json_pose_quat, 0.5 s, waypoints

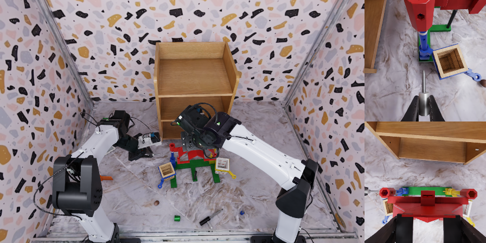R 307 -6 248, 50 5 -86, 10 -99 0, 76. L 325 182 130, 7 -60 -79, -99 -11 -1, 12. Camera -127 69 883, 64 -3 -77, -2 -100 2
{"right": {"position": [0.307, -0.006, 0.248], "rotation": [0.012, -0.964, -0.051, -0.261], "gripper": 0.076}, "left": {"position": [0.325, 0.182, 0.130], "rotation": [0.212, 0.703, -0.634, 0.241], "gripper": 0.012}}

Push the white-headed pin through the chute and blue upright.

{"right": {"position": [0.310, -0.004, 0.235], "rotation": [0.015, -0.963, -0.049, -0.264], "gripper": 0.063}, "left": {"gripper": 0.000}}
